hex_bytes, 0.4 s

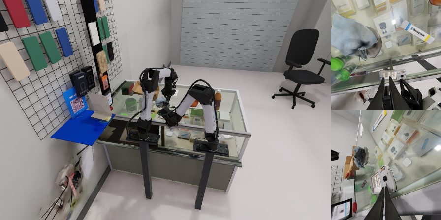R 29 823 1037, -6 58 81, 41 76 -51, 0. L 21 736 1173, 0 100 3, 88 1 -47, 7. Camera 845, 0 58 81, 100 0 0

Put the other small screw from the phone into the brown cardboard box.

800800800800800800FFF64BA428647EA769885EDA
